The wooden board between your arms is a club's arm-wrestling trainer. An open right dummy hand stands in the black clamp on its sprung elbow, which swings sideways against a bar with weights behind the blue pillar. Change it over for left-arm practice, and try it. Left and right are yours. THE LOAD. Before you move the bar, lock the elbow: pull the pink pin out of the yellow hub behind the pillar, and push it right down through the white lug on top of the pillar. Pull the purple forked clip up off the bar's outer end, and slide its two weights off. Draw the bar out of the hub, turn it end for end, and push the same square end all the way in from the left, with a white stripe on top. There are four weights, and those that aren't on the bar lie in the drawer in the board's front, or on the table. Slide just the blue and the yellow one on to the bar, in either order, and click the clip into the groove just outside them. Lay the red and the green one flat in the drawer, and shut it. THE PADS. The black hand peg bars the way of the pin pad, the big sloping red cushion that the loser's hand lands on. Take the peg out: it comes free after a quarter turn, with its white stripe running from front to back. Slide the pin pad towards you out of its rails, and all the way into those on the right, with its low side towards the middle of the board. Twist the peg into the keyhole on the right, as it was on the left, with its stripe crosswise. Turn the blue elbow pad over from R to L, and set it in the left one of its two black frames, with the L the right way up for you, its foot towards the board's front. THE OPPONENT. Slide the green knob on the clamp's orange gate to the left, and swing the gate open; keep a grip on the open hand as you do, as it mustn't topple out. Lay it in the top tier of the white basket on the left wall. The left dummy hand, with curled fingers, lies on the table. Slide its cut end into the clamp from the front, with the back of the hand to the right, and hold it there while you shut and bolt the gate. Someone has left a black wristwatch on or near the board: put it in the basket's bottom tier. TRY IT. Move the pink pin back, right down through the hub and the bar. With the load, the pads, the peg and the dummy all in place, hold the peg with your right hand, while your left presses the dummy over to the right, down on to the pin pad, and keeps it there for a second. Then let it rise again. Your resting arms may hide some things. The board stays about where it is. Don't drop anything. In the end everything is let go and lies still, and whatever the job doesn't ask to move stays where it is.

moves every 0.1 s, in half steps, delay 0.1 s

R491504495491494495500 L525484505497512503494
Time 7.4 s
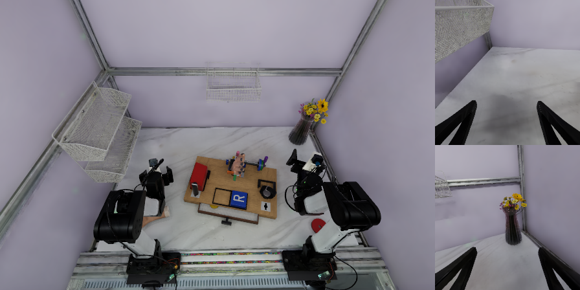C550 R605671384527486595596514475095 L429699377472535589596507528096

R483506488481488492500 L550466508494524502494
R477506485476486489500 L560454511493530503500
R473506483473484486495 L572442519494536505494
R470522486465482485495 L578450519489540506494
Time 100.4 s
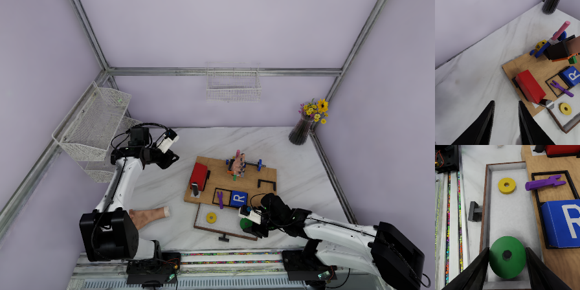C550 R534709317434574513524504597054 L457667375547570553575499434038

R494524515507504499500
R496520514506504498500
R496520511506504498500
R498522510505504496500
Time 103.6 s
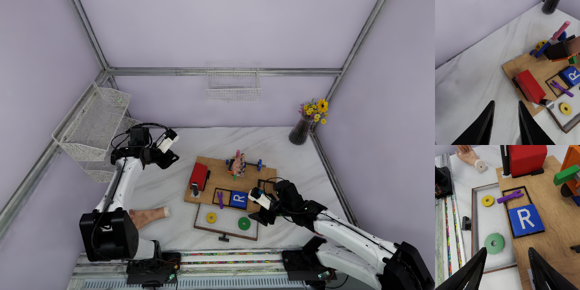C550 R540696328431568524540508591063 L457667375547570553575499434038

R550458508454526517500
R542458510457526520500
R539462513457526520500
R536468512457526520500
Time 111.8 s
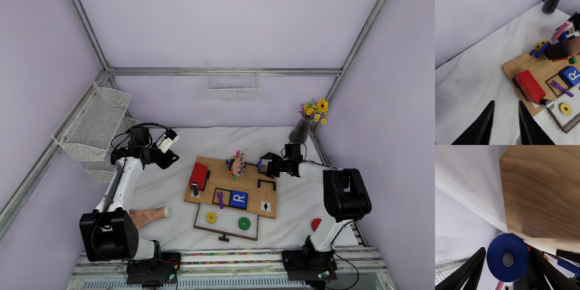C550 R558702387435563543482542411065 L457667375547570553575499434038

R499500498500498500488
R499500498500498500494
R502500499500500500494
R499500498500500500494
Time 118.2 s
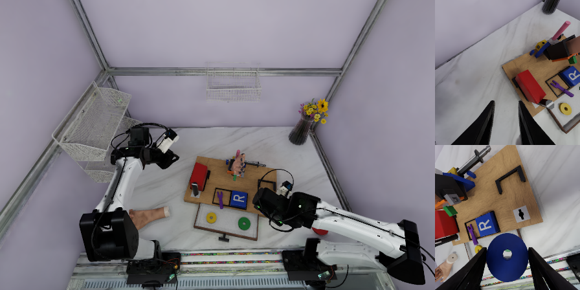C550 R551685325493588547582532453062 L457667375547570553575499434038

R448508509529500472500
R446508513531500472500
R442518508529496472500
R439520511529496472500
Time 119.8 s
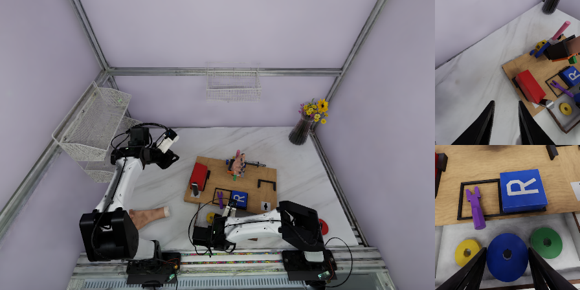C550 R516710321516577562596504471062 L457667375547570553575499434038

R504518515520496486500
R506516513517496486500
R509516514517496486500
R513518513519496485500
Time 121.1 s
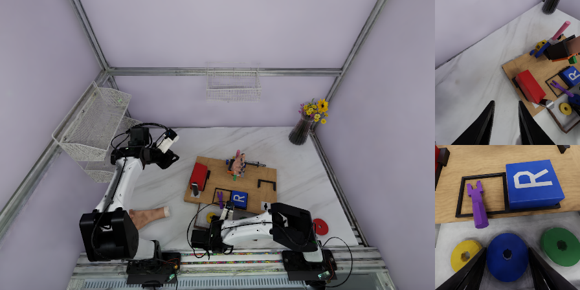C550 R514714322515573566596505473062 L457667375547570553575499434038

R515504506505500491500
R511504501
R510502500
R510502500
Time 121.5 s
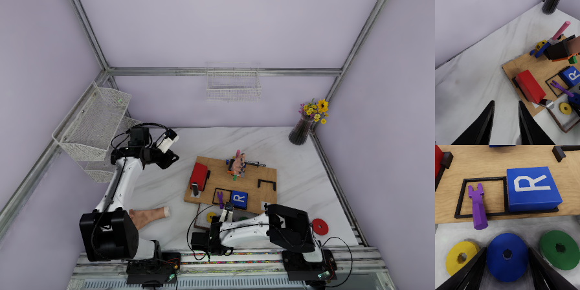C550 R515714323517570569597502474062 L457667375547570553575499434038

R509502498
R504502499
hold
hold
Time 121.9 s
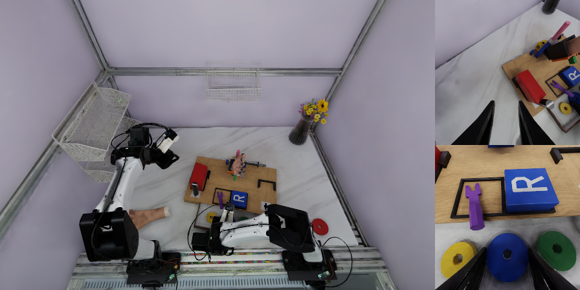C550 R516715323518570569597501475062 L457667375547570553575499434038

hold
R500502497498502501514
R500502497498502501509
R499502498498502501505
R496502498
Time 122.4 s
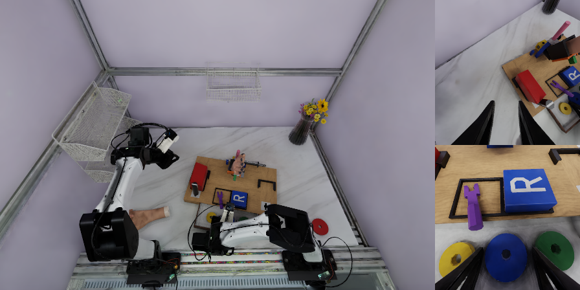C550 R517715323519570569597500474073 L457667375547570553575499434038

R496502498
R494502499
R494500499
R502462493500494500500
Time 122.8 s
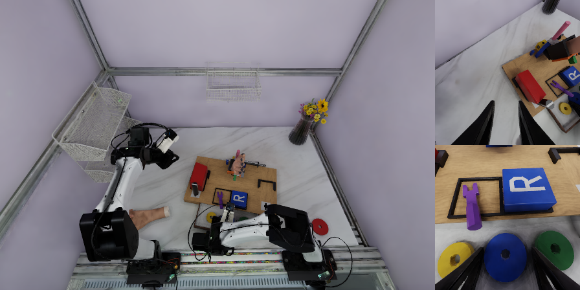C550 R517715323519570569597500474071 L457667375547570553575499434038

R507424487502488496500
R522414490504474492495
R535410495507462487495
R546426506509454482494
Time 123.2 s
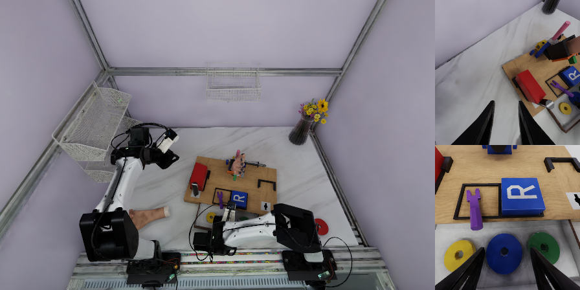C550 R519709322517570569598497478068 L457667375547570553575499434038

R545442517512448477500
R537452529514446479494
R527452537516446482500
R524452545516446485495
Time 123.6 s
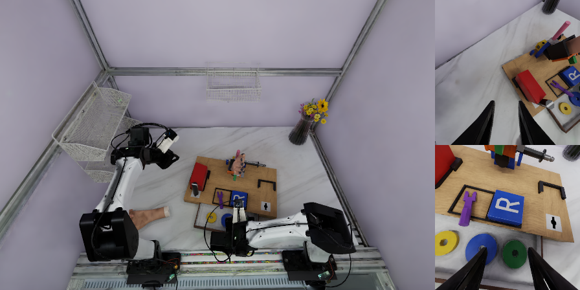C550 R529703322511568572599486499062 L457667375547570553575499434038

R520452550517446486500
R520454553517444486494
R516454554519444485500
R513458557516442485495
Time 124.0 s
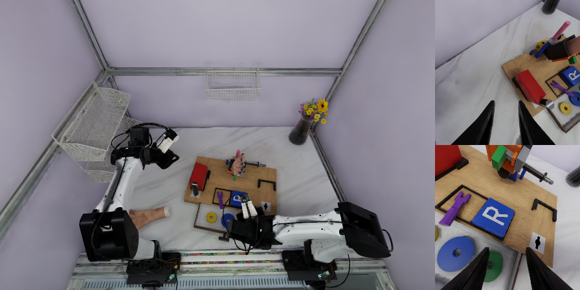C550 R539699330499565576594474524054 L457667375547570553575499434038

R508460558514440486500
R506464562514438486494
R502464563514436486500
R500464567514432486495
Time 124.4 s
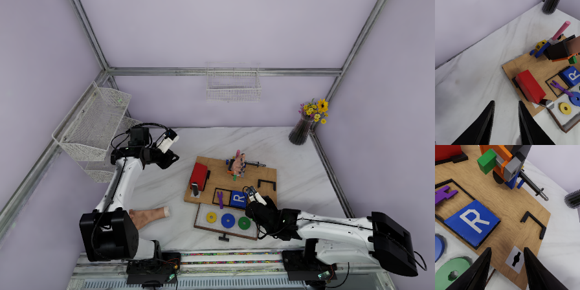C550 R548697339490565575583464542048 L457667375547570553575499434038

R497462569517430486500
R497462572518428488494
R492460573520426489500
R478460552520438496500
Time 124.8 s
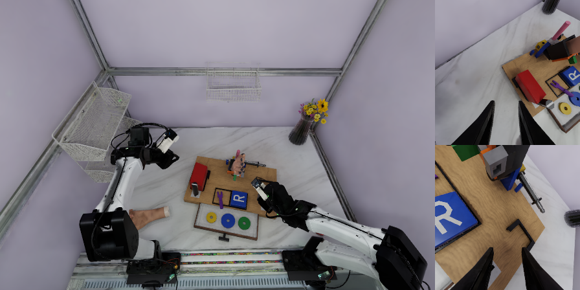C550 R556697349483568571570458557042 L457667375547570553575499434038

R474460554522438495500
R476454566523438497500
R483450568526448500500
R487444580528450500494
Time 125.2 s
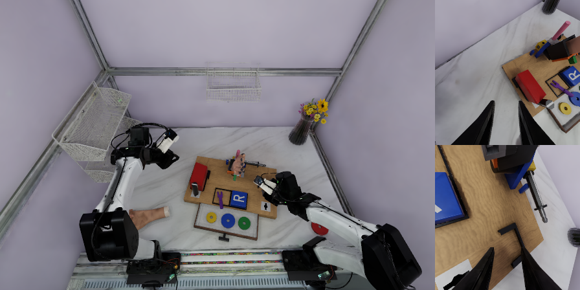C550 R561700358472572563551456573040 L457667375547570553575499434038

R485444579530446499494
R484446582530448499500
R489448578530454499500
R482450564528458500500
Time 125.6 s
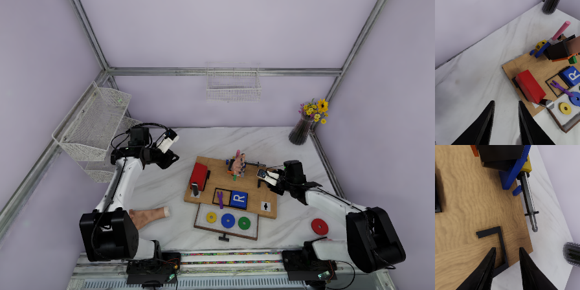C550 R564700367464572559539454580034 L457667375547570553575499434038

R483452555527464501500
R485454548525470503500
R487458541523474502500
R486460537521478501500
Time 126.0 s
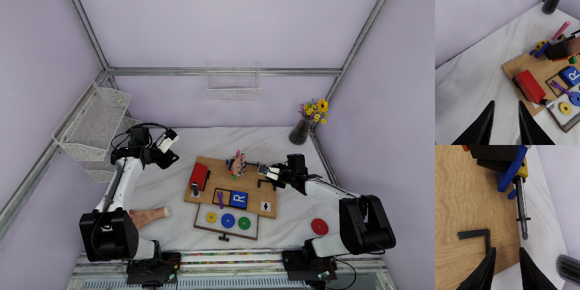C550 R565699374457571556526450583034 L457667375547570553575499434038

R486462534520480502500
R488462533520482502500
R491464533518484503500
R491464533518484503500
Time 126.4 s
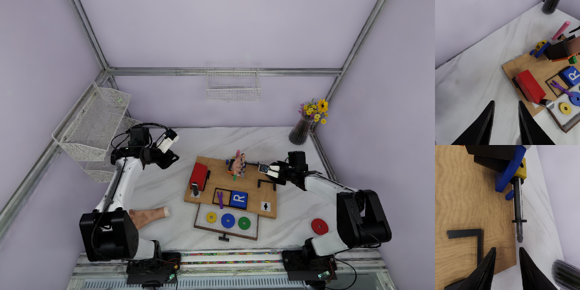C550 R565699377455570555521448583034 L457667375547570553575499434038

R489464527517486505500
R486464521517488505500
R485464517517490505500
R485464517517490505500
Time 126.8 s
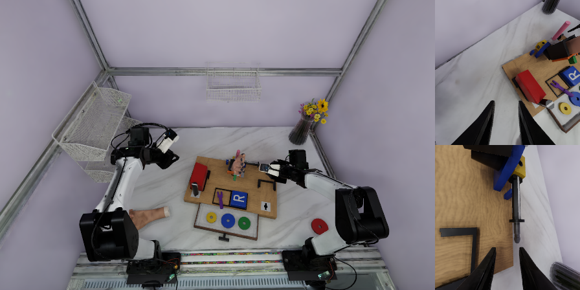C550 R566699379454570554518448583034 L457667375547570553575499434038

R485464517515492506500
R485464517515492506500
R488466517514494504500
R491472515513496503500
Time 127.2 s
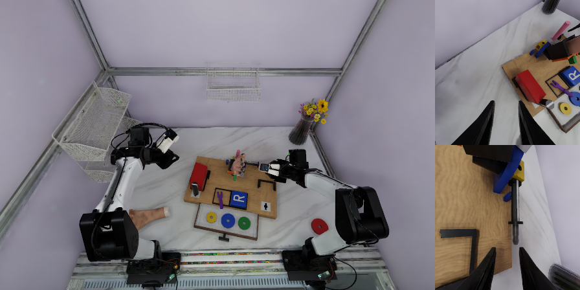C550 R565698380452569555517446583034 L457667375547570553575499434038

R495480509510498502500
R497486505
R498492501
R500494500
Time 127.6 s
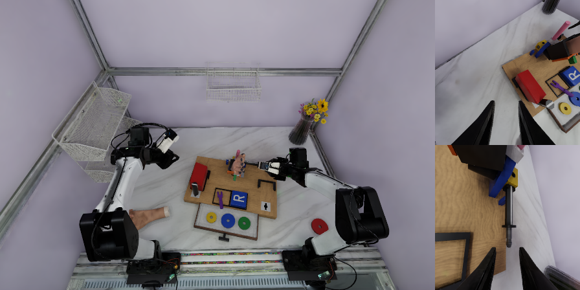C550 R564695381450566557517443580034 L457667375547570553575499434038

R502496499
hold
hold
hold
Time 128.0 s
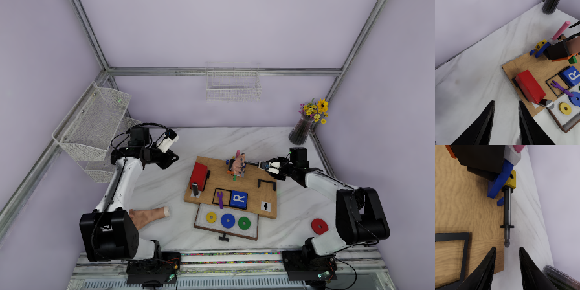C550 R564694381450565558517442580034 L457667375547570553575499434038

R500504497
R500504497
R500504497
R500504497
R500504497
R500504497
R493514508499500498494
R485522517499502498494
R483530524496502498493
R485534525496504498500
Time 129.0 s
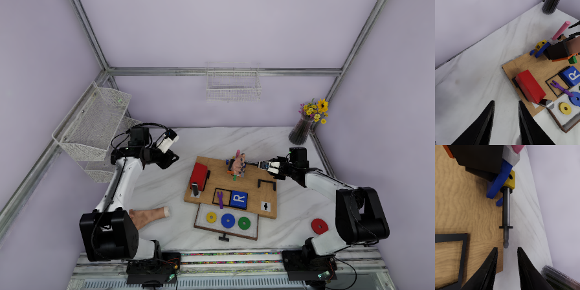C550 R563695382450564558516441579028 L457667375547570553575499434038

R489526524497506500500
R493514526
R493510526
R492514525
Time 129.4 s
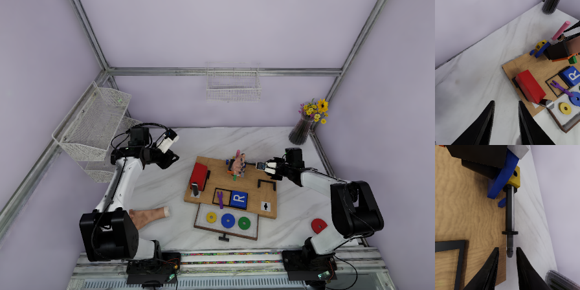C550 R562699384450565557516442580025 L457667375547570553575499434038

R490518526
R490518526
R493514523
R495510519
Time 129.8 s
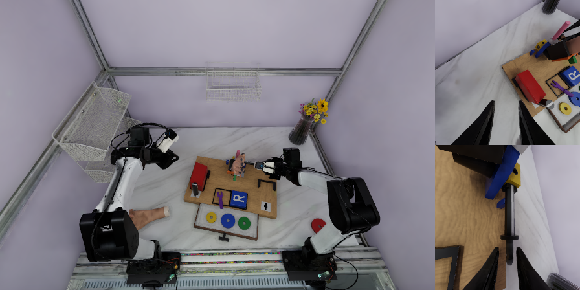C550 R560700385450565557516442580025 L457667375547570553575499434038

R497506515
R499506514
R497506513
R497508513
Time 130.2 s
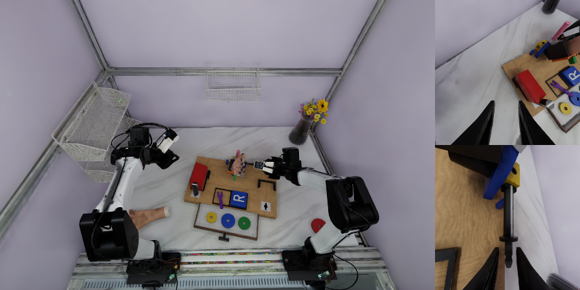C550 R560701386451565558517442580025 L457667375547570553575499434038

R498508510
R499506506
hold
hold
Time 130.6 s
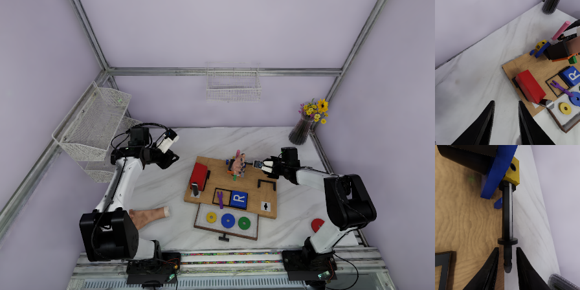C550 R560702387452566558518443580025 L457667375547570553575499434038

hold
R500500500499498498475
R500500500499498498475
R502500499499500498489
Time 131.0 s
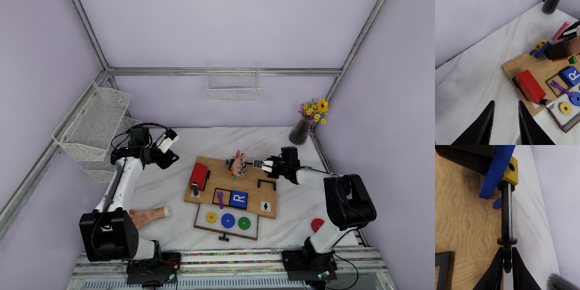C550 R560702388452566558518443580012 L457667375547570553575499434038

R500500500500500500489
R502500499500500500489
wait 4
R516500497
R529500494
R538500490
R548502487
